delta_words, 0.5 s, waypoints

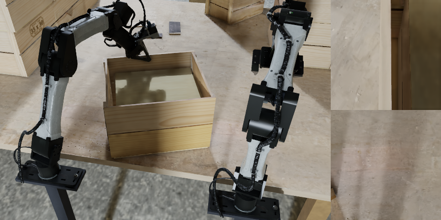R 325 539 815, 8 88 46, 98 1 -18, 94. L -65 638 1067, 68 73 11, 16 0 -99, 8. Camera 855, 0 64 76, 100 0 0

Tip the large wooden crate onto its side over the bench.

L left 63 down 6 away 27 ccw 11 tipleft 4 close 8
